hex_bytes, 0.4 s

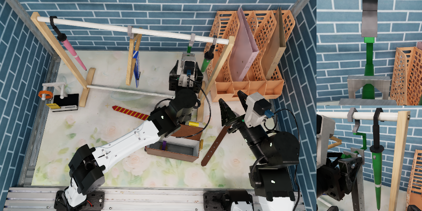R 218 533 244, -40 0 92, 92 1 40, 61. L 98 566 385, 13 -2 99, 99 -2 -13, 61. Camera 922, 0 92 38, 100 0 0

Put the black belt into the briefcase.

8008008008008008005288047FC8027FA7F680ACD1
